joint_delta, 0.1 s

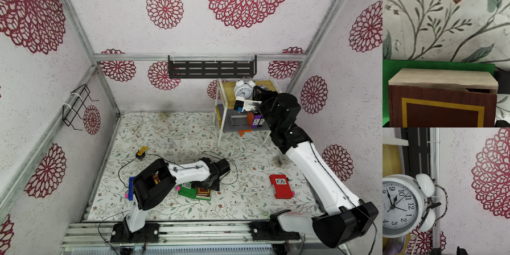R joints 16 75 78 -4 8 -89, 422 -205 454, 99 13 -1, 1 1 100, 17. L joints -60 114 77 -50 -6 -55, 200 -10 29, 13 1 -99, -10 -99 -2, 80. Camera -122 64 880, 64 -1 -77, -2 -100 0

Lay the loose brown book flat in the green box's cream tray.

R500500500500500500501 L506433515424510514494
